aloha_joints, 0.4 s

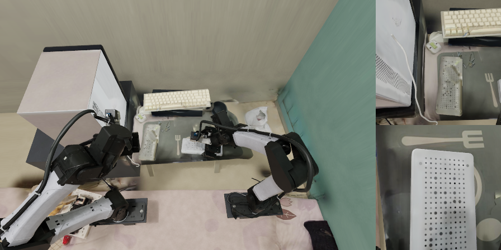R joints 25 84 41 -19 -19 -55, 269 -88 66, 27 49 -83, 96 -14 23, 92. L joints -50 44 65 -69 -37 -33, 191 211 303, 81 -1 -59, -1 -100 -1, 91. Camera -187 -7 902, 56 -1 -83, -5 -100 -2
[-0.865, 0.761, 1.127, -1.211, -0.654, -0.579, 0.99, 0.437, 1.467, 0.714, -0.328, -0.329, -0.967, 1.00]

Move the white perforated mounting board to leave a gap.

[-0.863, 0.750, 1.155, -1.216, -0.652, -0.562, 1.00, 0.403, 1.597, 0.727, -0.234, -0.355, -0.988, 1.00]
